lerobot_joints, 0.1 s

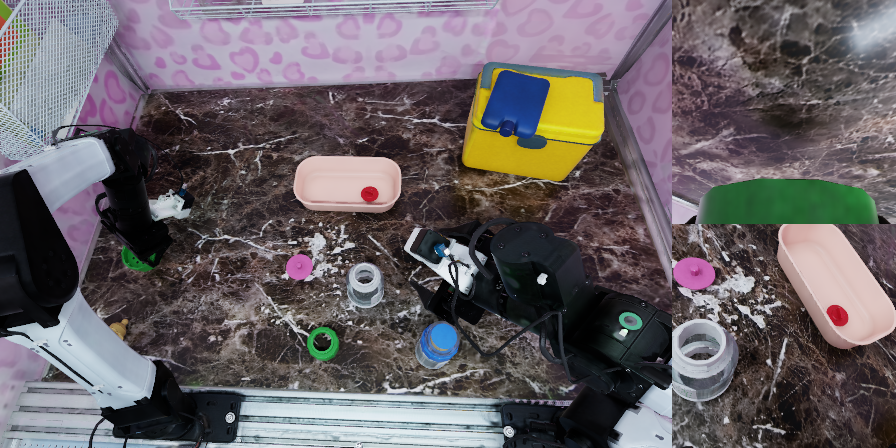R joints 45 50 32 -18 0 -22, 210 -96 171, 57 56 -60, 81 -51 29, 80. L joints 13 109 72 -63 -19 49, 276 424 52, -24 28 -93, -61 -79 -8, 68. Camera -4 -8 699, 46 9 -88, 4 -100 -8
{"right_j1.pos": 44.8, "right_j2.pos": 49.5, "right_j3.pos": 32.1, "right_j4.pos": -18.5, "right_j5.pos": 0.1, "right_j6.pos": -21.6, "right_grip.pos": 87, "left_j1.pos": 13.4, "left_j2.pos": 108.5, "left_j3.pos": 72.1, "left_j4.pos": -63.1, "left_j5.pos": -18.8, "left_j6.pos": 48.7, "left_grip.pos": 73}

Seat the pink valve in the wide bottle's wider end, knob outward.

{"right_j1.pos": 44.8, "right_j2.pos": 49.5, "right_j3.pos": 32.1, "right_j4.pos": -18.5, "right_j5.pos": 0.1, "right_j6.pos": -21.6, "right_grip.pos": 87, "left_j1.pos": 14.4, "left_j2.pos": 110.1, "left_j3.pos": 70.1, "left_j4.pos": -67.0, "left_j5.pos": -22.5, "left_j6.pos": 50.4, "left_grip.pos": 29}
